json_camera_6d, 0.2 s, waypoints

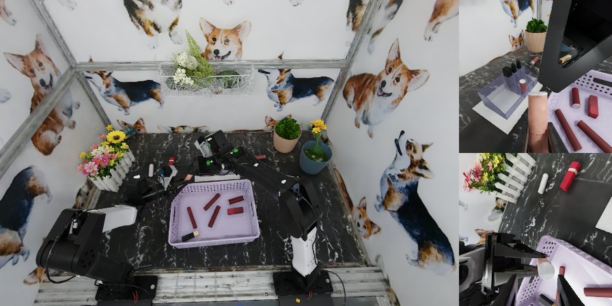R -142 71 837, -77 30 56, 61 10 79, 41. L -177 109 865, 81 -29 50, 56 63 -54, 18. Camera 889, 0 -64 -77
{"right": {"position": [-0.142, 0.071, 0.837], "rotation": [-0.182, -0.948, 0.261, 0.606, 0.101, 0.789], "gripper": 0.041}, "left": {"position": [-0.177, 0.109, 0.865], "rotation": [0.158, -0.723, -0.673, 0.559, 0.627, -0.543], "gripper": 0.018}}

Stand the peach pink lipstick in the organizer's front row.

{"right": {"position": [-0.148, 0.078, 0.853], "rotation": [-0.180, -0.946, 0.271, 0.625, 0.103, 0.774], "gripper": 0.041}, "left": {"position": [-0.177, 0.109, 0.865], "rotation": [0.158, -0.723, -0.673, 0.559, 0.627, -0.543], "gripper": 0.004}}
